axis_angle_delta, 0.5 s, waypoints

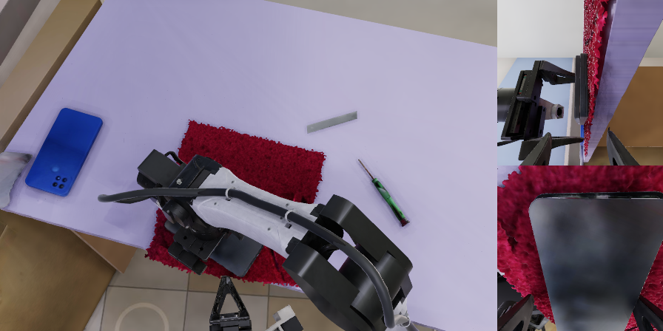R 223 57 17, -3 -2 -100, 82 -58 -1, 92. L 144 33 11, 100 7 0, 0 0 -100, 50. Camera -6 2 946, 36 -1 -93, -2 -100 0

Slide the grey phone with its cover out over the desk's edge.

right position: -2.4 1.3 -0.1; rotation: -0.39 0.42 -0.82 1.2; gripper: 9.2
left position: -0.3 0.0 -0.2; rotation: -0.92 0.10 0.37 0.3; gripper: 5.0
